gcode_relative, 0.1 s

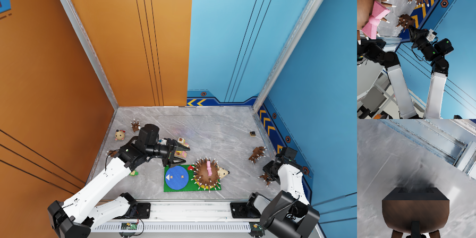R 158 -450 75, 17 -30 -94, -86 -51 0, 7. L 162 30 305, 3 -93 -38, 56 -30 78, 56. Camera -124 56 884, 65 0 -76, 0 -100 -1

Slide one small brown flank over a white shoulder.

T1 G91 G1 X-0.8 Y1.0 Z12.5 A0.0 B0.0 C0.0 S0.0
T2 G91 G1 X0.0 Y0.0 Z0.0 A0.0 B0.0 C0.0 S55.0
